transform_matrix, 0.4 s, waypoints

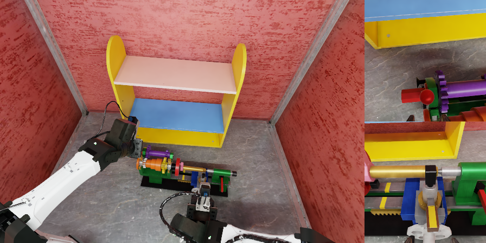R 217 -119 149, 92 -8 -38, -8 -100 1, 34. L 372 150 229, 64 -15 -76, -14 -99 7, 23. Camera -60 -33 882, 66 0 -75, 4 -100 3
right matrix: 0.378 -0.080 0.922 0.217 -0.021 -0.997 -0.078 -0.119 0.926 0.010 -0.378 0.149; gripper: 0.034
left matrix: 0.757 -0.142 0.638 0.372 -0.060 -0.987 -0.147 0.150 0.651 0.073 -0.755 0.229; gripper: 0.023

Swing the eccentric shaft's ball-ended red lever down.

right matrix: 0.381 -0.078 0.921 0.217 -0.021 -0.997 -0.076 -0.119 0.925 0.010 -0.381 0.148
left matrix: 0.760 -0.141 0.635 0.379 -0.060 -0.987 -0.147 0.147 0.648 0.073 -0.759 0.219; gripper: 0.022
